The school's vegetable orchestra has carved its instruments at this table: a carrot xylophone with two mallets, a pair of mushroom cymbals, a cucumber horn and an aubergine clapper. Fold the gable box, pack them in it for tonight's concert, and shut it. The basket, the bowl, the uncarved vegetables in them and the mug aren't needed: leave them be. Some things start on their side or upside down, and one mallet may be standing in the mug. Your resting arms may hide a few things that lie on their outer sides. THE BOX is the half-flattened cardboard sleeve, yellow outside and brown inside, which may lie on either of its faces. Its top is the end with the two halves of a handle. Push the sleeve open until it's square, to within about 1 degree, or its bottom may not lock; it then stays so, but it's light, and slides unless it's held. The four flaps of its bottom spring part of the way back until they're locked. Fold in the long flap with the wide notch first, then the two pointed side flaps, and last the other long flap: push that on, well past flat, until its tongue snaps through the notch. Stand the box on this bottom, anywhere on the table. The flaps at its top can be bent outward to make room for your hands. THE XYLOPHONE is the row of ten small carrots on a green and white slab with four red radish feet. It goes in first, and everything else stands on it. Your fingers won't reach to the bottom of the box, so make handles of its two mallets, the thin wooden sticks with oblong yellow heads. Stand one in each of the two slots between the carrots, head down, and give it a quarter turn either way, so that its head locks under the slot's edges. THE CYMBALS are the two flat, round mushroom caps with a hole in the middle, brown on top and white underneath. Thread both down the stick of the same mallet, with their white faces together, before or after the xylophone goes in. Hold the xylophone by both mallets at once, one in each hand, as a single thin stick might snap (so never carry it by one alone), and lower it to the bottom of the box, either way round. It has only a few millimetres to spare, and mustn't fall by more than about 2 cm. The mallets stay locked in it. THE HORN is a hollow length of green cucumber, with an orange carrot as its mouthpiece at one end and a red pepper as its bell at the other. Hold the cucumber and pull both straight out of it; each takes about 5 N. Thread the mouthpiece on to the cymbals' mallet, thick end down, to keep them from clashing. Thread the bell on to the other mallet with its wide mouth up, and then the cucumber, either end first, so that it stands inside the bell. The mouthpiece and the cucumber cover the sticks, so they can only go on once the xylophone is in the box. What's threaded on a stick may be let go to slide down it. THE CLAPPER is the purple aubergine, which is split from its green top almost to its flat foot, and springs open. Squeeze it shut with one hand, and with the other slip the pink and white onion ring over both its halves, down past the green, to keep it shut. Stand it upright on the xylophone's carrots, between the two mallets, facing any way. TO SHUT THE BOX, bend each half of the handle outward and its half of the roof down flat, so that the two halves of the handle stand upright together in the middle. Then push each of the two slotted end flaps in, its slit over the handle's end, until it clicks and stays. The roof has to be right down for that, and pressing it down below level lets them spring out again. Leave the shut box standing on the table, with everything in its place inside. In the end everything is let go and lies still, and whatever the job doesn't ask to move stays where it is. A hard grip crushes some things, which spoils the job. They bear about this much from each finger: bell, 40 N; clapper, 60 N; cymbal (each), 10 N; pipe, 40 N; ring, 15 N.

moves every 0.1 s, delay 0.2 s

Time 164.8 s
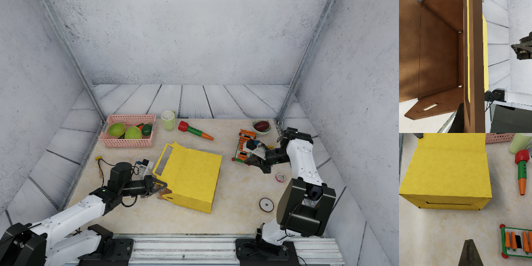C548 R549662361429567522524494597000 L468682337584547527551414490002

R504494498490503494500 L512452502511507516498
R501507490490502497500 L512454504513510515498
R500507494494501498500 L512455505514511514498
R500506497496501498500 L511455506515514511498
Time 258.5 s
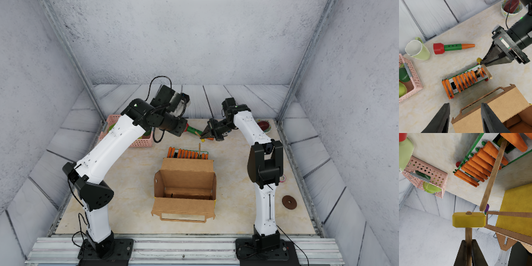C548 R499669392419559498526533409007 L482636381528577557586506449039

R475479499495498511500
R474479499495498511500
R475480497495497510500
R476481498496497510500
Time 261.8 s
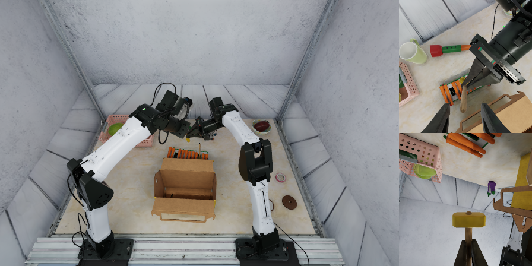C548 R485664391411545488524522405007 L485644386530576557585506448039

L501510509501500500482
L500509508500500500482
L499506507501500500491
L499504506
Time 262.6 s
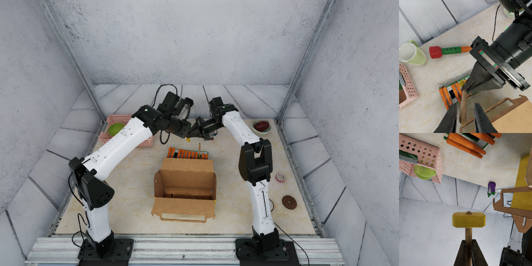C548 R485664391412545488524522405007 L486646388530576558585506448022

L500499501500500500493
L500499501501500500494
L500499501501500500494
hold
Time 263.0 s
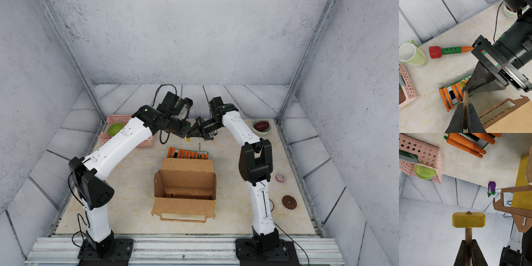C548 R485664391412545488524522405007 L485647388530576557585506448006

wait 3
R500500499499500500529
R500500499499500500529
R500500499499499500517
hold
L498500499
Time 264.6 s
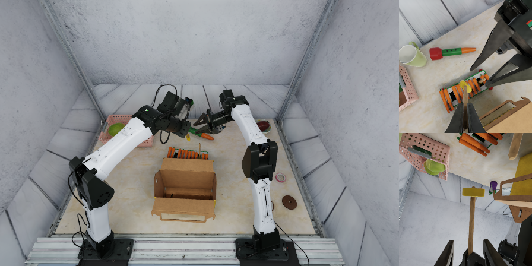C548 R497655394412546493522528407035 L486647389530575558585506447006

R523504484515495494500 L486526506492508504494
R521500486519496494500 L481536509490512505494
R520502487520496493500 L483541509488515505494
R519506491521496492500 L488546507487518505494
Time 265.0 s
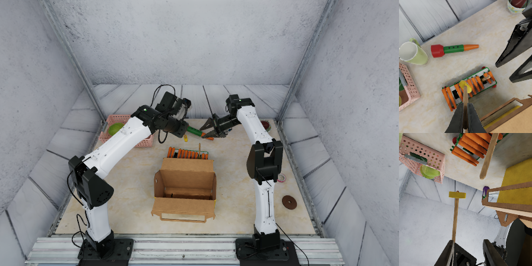C548 R504658388414550492528534410035 L480651392529579555584507446006

R520509494520496492500 L491548505487520505494
R521511495520496491500 L490548504486520505494
R521510494520496491500 L489546503486520505494
R521509494520496491500 L489544503487520504494
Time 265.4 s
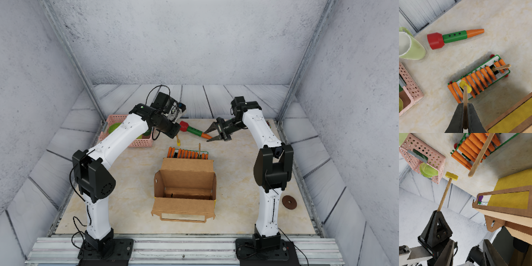C548 R509659384417556498534547418035 L473664396529586542576506435006

R523509492522495489500 L496526500491516501494
R526510490524494488500 L503510497495512499494
R529512488525493486500 L509498495498508497494
R530512488526492485500 L510496496499506496494
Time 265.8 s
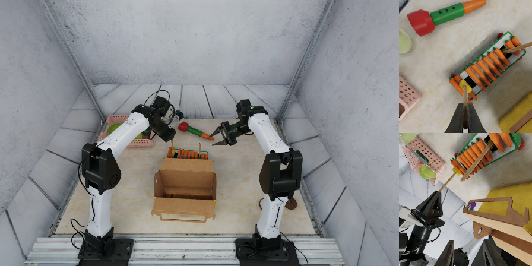C548 R515661379422562505542558430035 L467676398528592528568502427006

R531512489526491484500 L509498496498505497494
R531512489525490483500 L509498496498504497494
R531513489524490482500 L507499497499503498494
R531514489524490481500 L505502498
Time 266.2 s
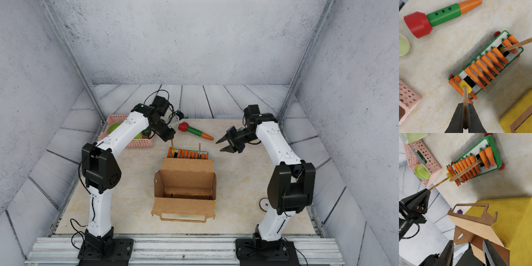C548 R524663373430570514555566448035 L468674398530591528566501424006

R532514488523490480500 L503504498
R533513488522490479500 L502504499
R533513488522489479500 L501502499
R533513488521489478500
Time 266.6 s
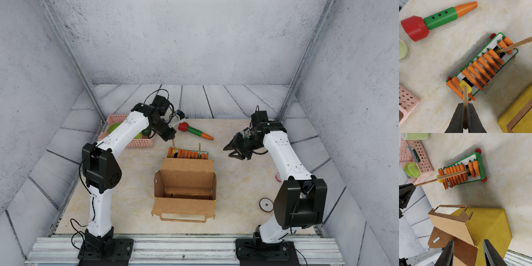C548 R532665367440576523569565468035 L469675397532591526564500423006

R534514488519489478500
R534513488518489477500
R534514488517488476500
R534514487516488475500
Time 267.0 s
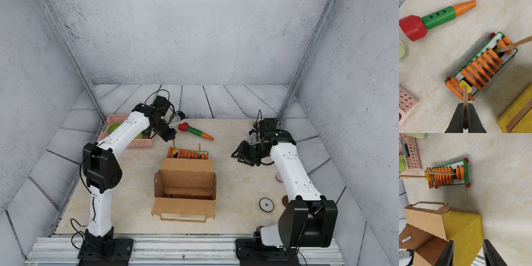C548 R541667361452581533583554488035 L470675397532591526564500423006

R535513486515488475500
R535513486514488475500
R534512487512488475500
R530512489509489477500
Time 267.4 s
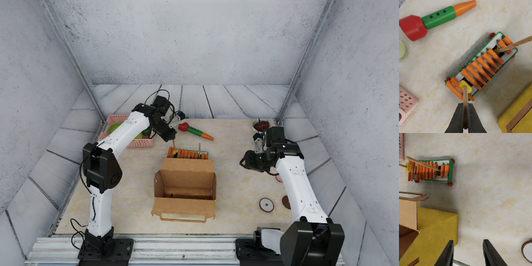C548 R551669355465585540593536505035 L470675397532591526564500423006

R526511492507491480500
R519510496504494486500
R516509497503496488500
R515509497503496489500
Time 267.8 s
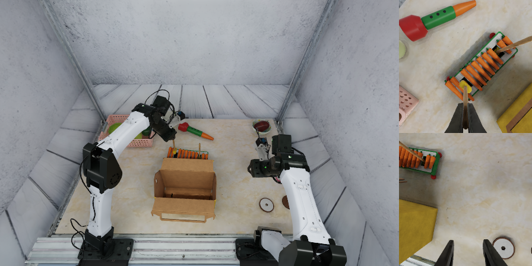C548 R558670351476586545597518517035 L470675397532591526564500423006

R515509496502497490500
R515507497503498490500
R514507498502498491500
R513508498502498491500
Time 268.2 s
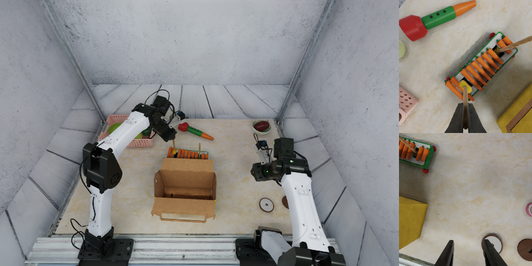C548 R561671349481587546597509522035 L470675397532591526564500423006

R513508498502498492500
R510507499501499493500
R508506501501500495500
R506506503500501497500
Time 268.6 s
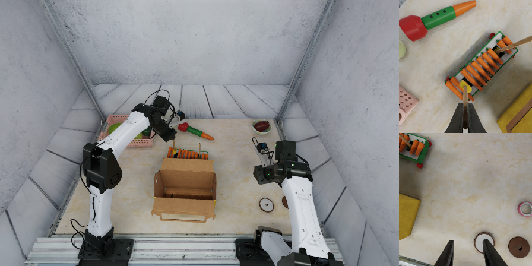C548 R563672348485587548597503525035 L470675397532591526564500423006

R505506503
R505506503
R505506503
R505505503
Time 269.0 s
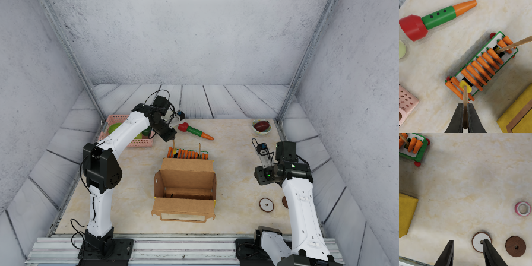C548 R563672348486587548597501525035 L470675397532591526564500423006

R504503503
R502502502
hold
hold
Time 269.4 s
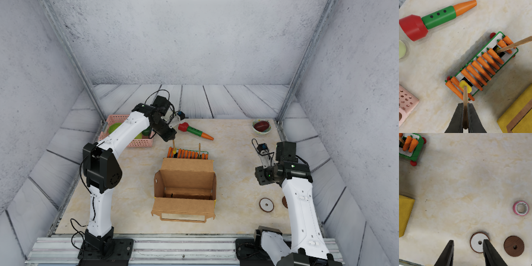C548 R565673348488587548597500524035 L469675397532591526564500423006

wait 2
L502503498500501500494
L504506497500502500494
L505507497
L505505499
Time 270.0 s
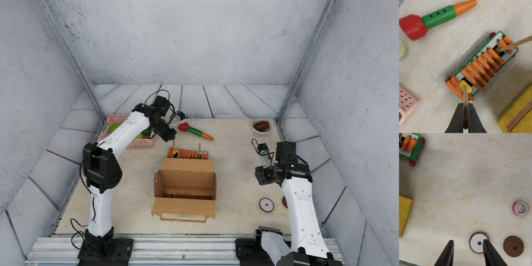C548 R565673348488587548597500524035 L470676396531592525564499423006

L504503502503501499494
L502503503503501499494
L502501504503501498494
L502497504504501498494
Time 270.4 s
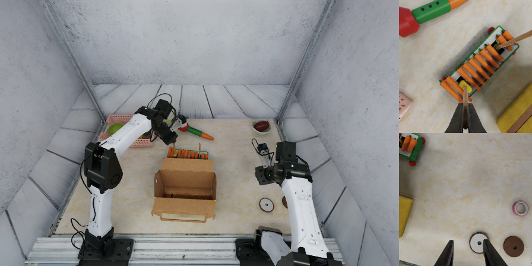C548 R565673348488587548597500524035 L470680395531592523563498422006

L502494504504501498494
L502493503504501498494
L501491503503501498494
L501491502503501499494
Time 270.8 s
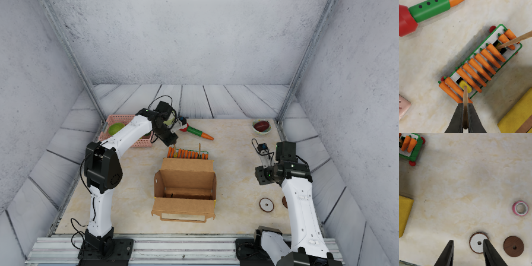C548 R565673348488587548597500524035 L471682396531592524563499422006

L501491502503501499494
L501491502503501499494
L501492502
L501494501
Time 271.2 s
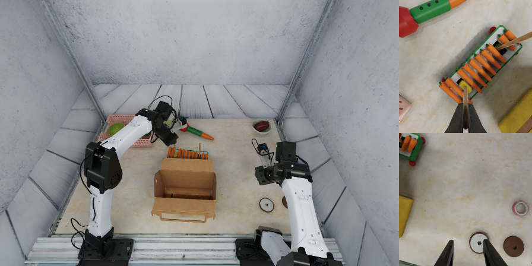C548 R565673348488587548597500524035 L471681396531592524563499422006

L500498501
hold
hold
hold
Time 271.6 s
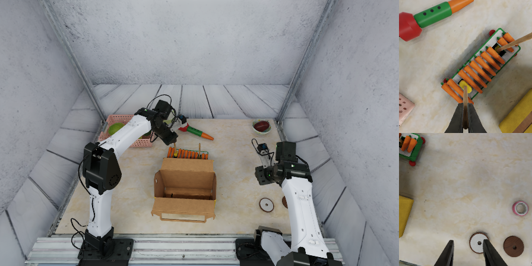C548 R565673348488587548597500524035 L471680396532591526562501422006

L499501501
L497501502500499500494
L496501503
L497501502
L498504502
L498506502
L497509501
L497511500
L497511500
L498509501
L498506501
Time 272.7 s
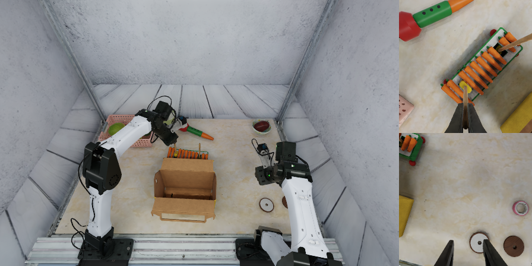C548 R565673348488587548597500524035 L471682396532591526562501422006

L498506501
L498506501
L498506501
L498506501
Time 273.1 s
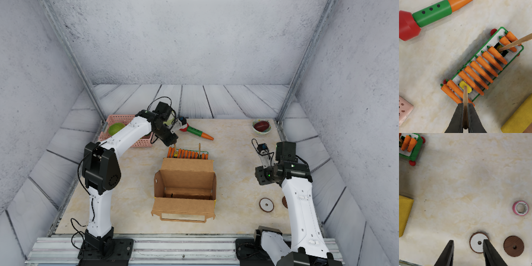C548 R565673348488587548597500524035 L471682397532591527562501422006

L499505501
L499505501
L499505501
L499505501
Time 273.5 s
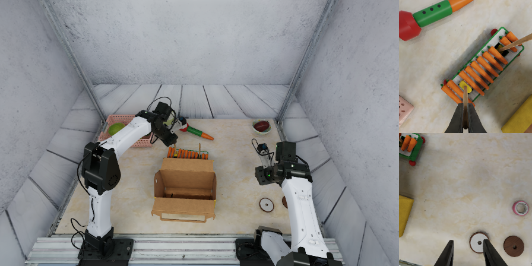C548 R565673348488587548597500524035 L471682397532591527562501422007

L499505501
L499505500
L499505500
L499505500
L499505500
L500505500
L499497500
L499490500
L500490500
L500490500
L501492497
L502494495498501501494
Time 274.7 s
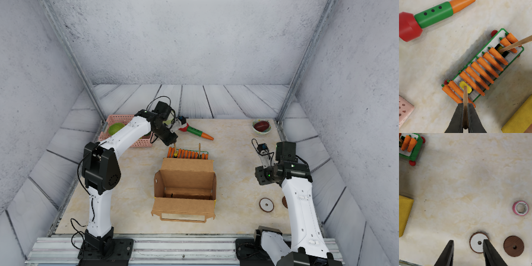C548 R565673348488587548597500524035 L471681397533590527563501422006

L503494496
L503494496
L503494496
L502494496
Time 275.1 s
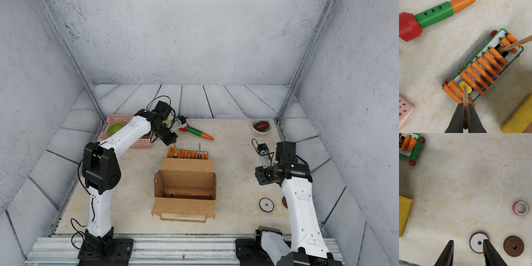C548 R565673348488587548597500524035 L471681397533591527563501422006

L502494496
L503494496
L502495497
L501497498
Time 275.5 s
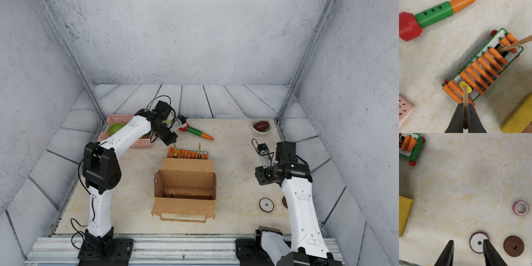C548 R565673348488587548597500524035 L470680397532591526563500422006

L501500497
L501501498
hold
hold
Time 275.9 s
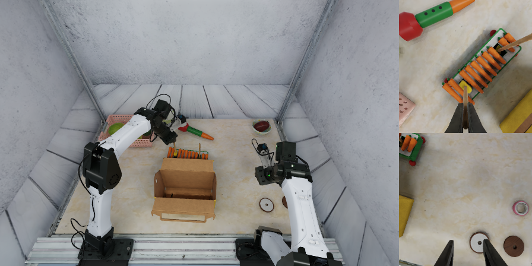C548 R565673348488587548597500524035 L470680397532591526562500422006

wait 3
L499499502
L497499503
L497499504
L497499503
L498502502
L498505501
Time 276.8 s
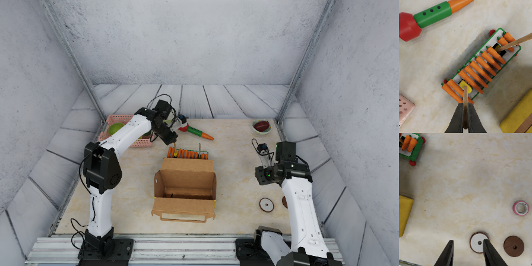C548 R565673348488587548597500524035 L471680397532591525562500421006

L498506501
L498509501
L498512501
L498510501
L498507502
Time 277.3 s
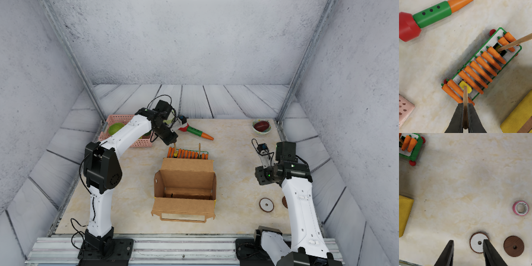C548 R565673348488587548597500524035 L471681397532591525562500421006

L499504502
L499504502
L499503502
L499503502
L499502502
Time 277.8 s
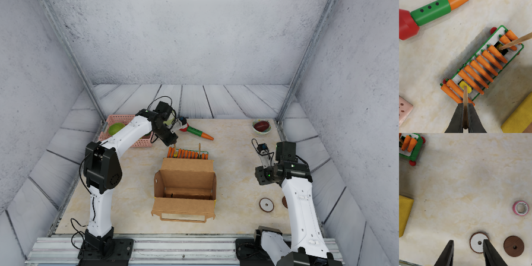C548 R565673348488587548597500524035 L471683397532592525562500421006

hold
hold
L499498501
L499498501
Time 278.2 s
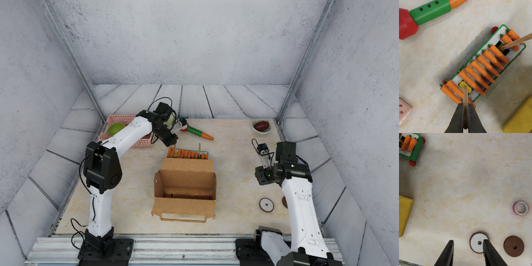C548 R565673348488587548597500524035 L471684397532592525562500421006

hold
hold
hold
hold
